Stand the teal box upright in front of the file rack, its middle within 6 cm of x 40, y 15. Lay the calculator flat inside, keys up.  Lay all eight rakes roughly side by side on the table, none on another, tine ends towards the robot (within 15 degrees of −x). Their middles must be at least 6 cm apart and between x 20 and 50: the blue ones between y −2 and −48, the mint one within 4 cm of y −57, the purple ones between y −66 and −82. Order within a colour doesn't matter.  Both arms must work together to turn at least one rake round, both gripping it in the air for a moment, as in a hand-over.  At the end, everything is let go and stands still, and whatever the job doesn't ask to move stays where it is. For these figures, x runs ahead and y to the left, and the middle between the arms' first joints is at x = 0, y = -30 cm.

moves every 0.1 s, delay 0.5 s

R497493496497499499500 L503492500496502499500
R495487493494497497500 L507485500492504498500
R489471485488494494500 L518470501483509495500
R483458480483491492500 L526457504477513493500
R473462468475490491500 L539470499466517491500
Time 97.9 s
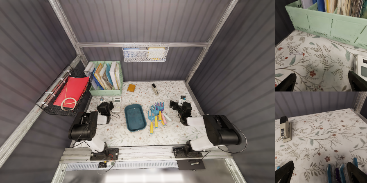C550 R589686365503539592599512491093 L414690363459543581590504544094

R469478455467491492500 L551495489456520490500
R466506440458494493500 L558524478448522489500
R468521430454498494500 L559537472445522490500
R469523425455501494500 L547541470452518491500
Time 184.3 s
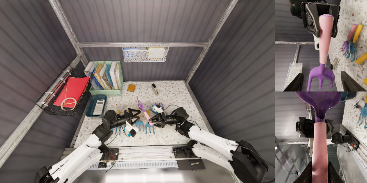C550 R515643299401500490500600493024 L503639311593509535493600493067

R498483499508500505490 L498498493504503498500
R499484499508500505490 L498498493503503498500
R499485499508500505490 L498498493503503498500
R499485500507500505490 L498498493503503498500
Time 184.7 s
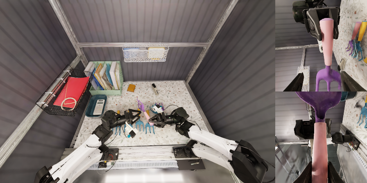C550 R515642299401499490500600493024 L503637310594507533493600501067

R499485500507500505490 L498498493503503498500
R499486500507500504490 L498498493503503498500
R499487500506501504490 L498498493503503498500
R499487500506501504490 L498498493502503497500
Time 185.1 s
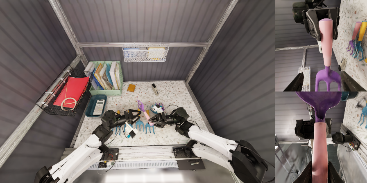C550 R515642299401499490500600494024 L503637310594507533493600501067

R499487500506501504490 L498498495502502498500
R499487500506501504490 L499499497
R499487500506501504490 L500499498
R499488500506501504490
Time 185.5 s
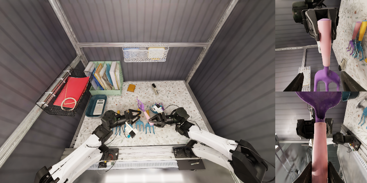C550 R515642299401498489499600495024 L503637310594506533493600502067

R500489501505501503490
R500491502504501502490
R500493502503501502490
R500493502503501501490
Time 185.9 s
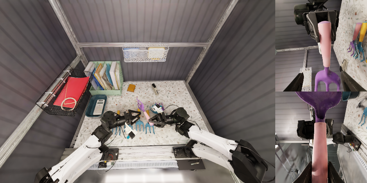C550 R515641298401498489498600496024 L503637309595505531494600503067

R500493502503501501490
R500494502503501501490
R500495503
R499495503
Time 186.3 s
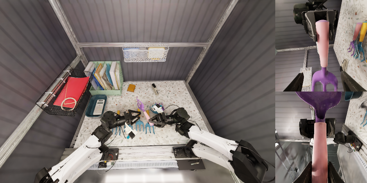C550 R515640298401497488497600498024 L503636309595504531494600504067

R499495503
R499495503
R499495503
R499495503
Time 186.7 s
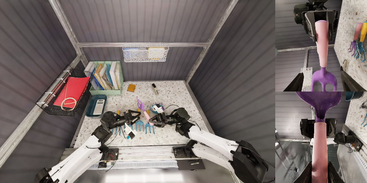C550 R515640298401496488496600499024 L503636308595504531494600504067

R499496503
R500498502
hold
R500502501
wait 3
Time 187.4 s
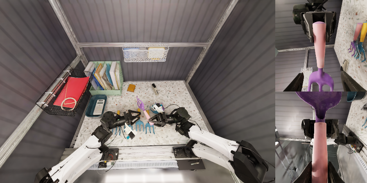C550 R515638298401495488495600501024 L503636308595504531494600504067

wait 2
R500501500 L504499500499498503500
L509499500498496505500
L520498503496492510500
L528494507496488514500
L532497515497487513491
L530506523498486512491
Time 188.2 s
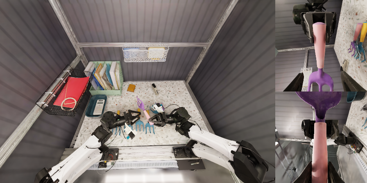C550 R515638298401496489496600501024 L503637308595504531494600504067

L521512525499488509492
L515507521500491505500
L507492514503494500500
L505485509504496498500
